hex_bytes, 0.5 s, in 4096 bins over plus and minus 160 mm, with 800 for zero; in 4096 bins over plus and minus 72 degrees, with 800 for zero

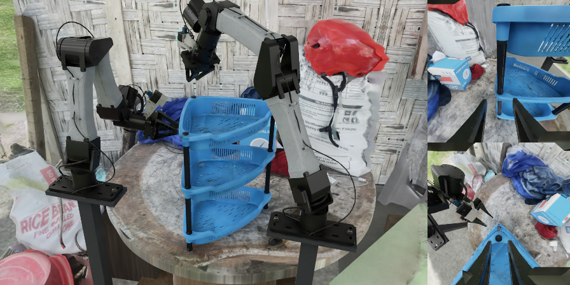R -61 425 1187, -30 86 41, 81 0 59, 29. L -124 599 1187, 98 20 -3, -3 -2 -100, 44. Camera 879, 0 48 88, 100 0 0

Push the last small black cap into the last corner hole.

8007F97FC800800800AD07FA7FD8028047FE80082B
